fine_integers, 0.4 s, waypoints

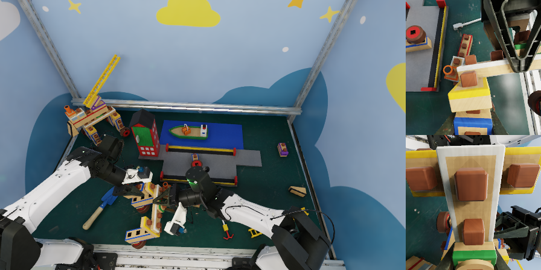R 163 59 169, -8 93 -37, 8 37 93, 31. L 212 123 167, -5 -64 -76, -100 3 3, 31. Camera -115 -76 901, 62 -1 -78, 3 -100 3
16302,5905,16946,-266,-25091,-17024,3122,21205,12312,16710,17800,-18220,6203,3108

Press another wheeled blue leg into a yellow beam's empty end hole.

15696,6088,16946,68,-24898,-17018,0,21034,11307,17910,19881,-17589,4891,0
